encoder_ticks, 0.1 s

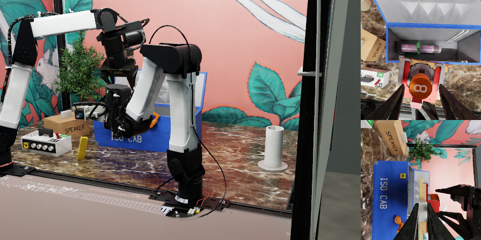R joints 74 90 28 67 41 -92, 216 33 180, 85 53 1, -3 2 100, 15. L joints -58 108 116 -85 -22 -58, 277 27 232, 41 4 -91, 10 -99 0, 67. Camera -973 -642 518, 90 34 -27, 35 -94 0
2889,3072,2368,2814,2516,997,15,1386,3275,3368,1084,1800,1384,67

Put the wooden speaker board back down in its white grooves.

2889,3072,2368,2814,2516,997,0,1361,3250,3426,1039,1786,1357,68
